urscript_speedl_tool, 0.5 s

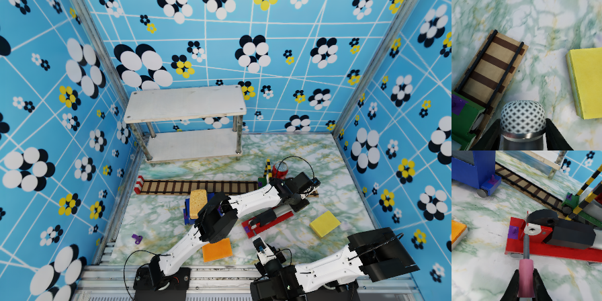R 124 824 220, -26 44 86, 86 -29 42, 16. L 311 821 395, 54 80 26, 43 0 -90, 48. Camera 894, -1 77 64, 100 1 0

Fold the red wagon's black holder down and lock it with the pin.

speedl(in_tool([0.000, 0.000, 0.000, 0.00, 0.00, 0.00]), a=5) # right
rq_move(231) # right
speedl(in_tool([0.000, 0.002, 0.000, 0.00, 0.00, 0.00]), a=5) # left
rq_move(132) # left
